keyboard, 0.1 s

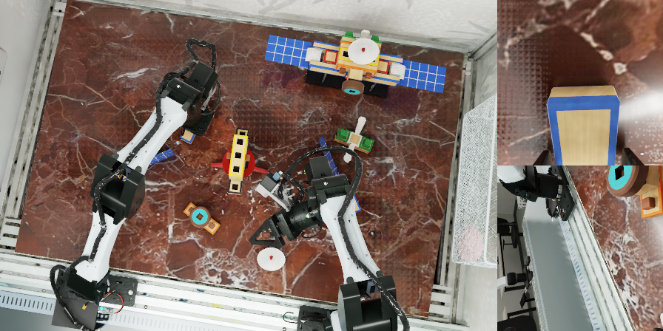R 29 1199 58, -82 49 -32, 37 85 37, 82. L -144 1345 347, 0 100 0, 90 0 -44, 41. Camera 1361, 0 98 17, 100 0 0

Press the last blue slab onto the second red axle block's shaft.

L> x5
